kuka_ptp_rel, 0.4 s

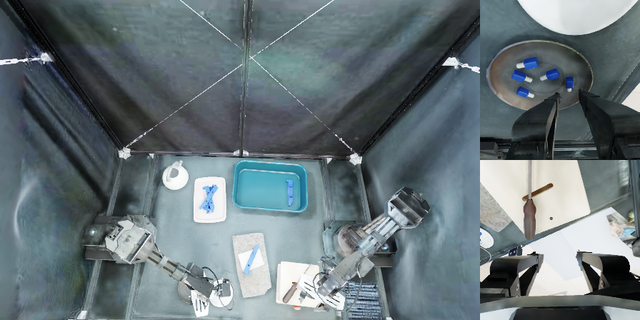R joints 41 -21 30 8 60 158, -236 -240 202, -32 17 -93, -48 -88 0, 45. L joints -28 21 13 -14 69 -33, -216 180 38, -8 31 -95, -98 -18 2, 18. Camera -219 19 1258, 45 -1 -89, 2 -100 2

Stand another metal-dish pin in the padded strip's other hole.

R: GRIP(45.8)
L: PTP_REL {A1 -0.44, A2 0.73, A3 -0.72, A4 0.16, A5 0.91, A6 -0.75}
L: GRIP(18.1)
